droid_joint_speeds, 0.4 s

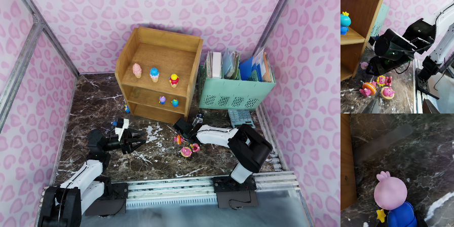R joints 46 96 47 -28 29 68, 270 -143 32, 48 -19 -86, -43 -90 -3, 27. L joints -9 59 11 47 73 -26, 189 112 207, 14 -99 -1, -87 -13 48, 47. Camera -110 2 972, 47 -2 -88, -6 -100 -1

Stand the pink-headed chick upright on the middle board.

[-0.05, -0.92, -0.28, 0.43, -0.67, -0.43, 1.00, -0.16, -0.10, 0.05, 0.11, -0.25, -0.31, 0.49]
